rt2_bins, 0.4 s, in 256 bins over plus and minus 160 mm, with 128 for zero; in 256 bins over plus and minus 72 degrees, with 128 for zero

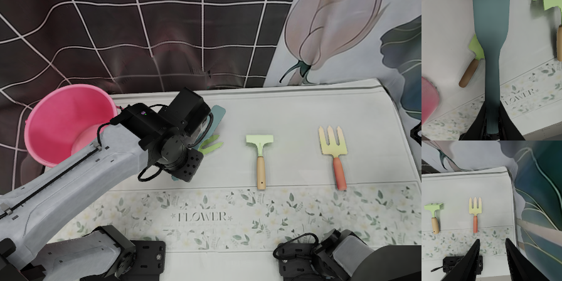R 216 -379 226, 42 -1 -91, -1 -100 0, 44. L 194 89 97, 11 -6 -99, -47 -88 0, 18. Camera -3 0 700, 40 4 -92, 2 -100 -4

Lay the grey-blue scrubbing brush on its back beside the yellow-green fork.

0 146 161 124 165 108 98 133 145 90 146 86 136 153 255
